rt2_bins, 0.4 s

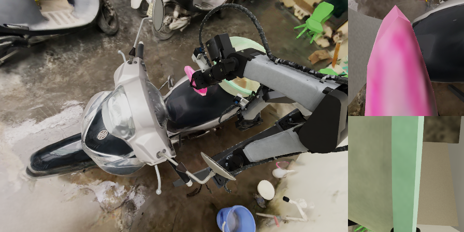R 231 -164 965, 75 -66 -3, 4 -1 100, 15. L 347 219 1106, 39 -3 -92, -7 -100 0, 48. Camera 96 627 1621, 27 -41 -87, -50 -83 23

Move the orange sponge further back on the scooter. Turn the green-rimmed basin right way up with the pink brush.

0 140 128 138 136 131 129 139 128 128 128 128 128 128 128
